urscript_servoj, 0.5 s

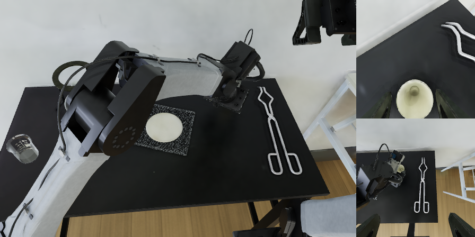R joints -13 76 98 -84 -7 -10, 272 -291 322, 50 1 -87, -2 -100 -2, 92. L joints -52 139 109 -23 -11 -14, 397 -206 38, 51 -35 -79, -56 -83 0, 61. Camera -83 10 573, 61 -9 -79, -9 -99 4
servoj([-0.2317, 1.3200, 1.7174, -1.4617, -0.1198, -0.1773]) # right
rq_move(0) # right
servoj([-0.9091, 2.4208, 1.8949, -0.4058, -0.1896, -0.2506]) # left
rq_move(86) # left

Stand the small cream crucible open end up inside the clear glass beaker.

servoj([-0.9154, 2.4324, 1.8956, -0.3914, -0.2050, -0.2477]) # left
rq_move(89) # left
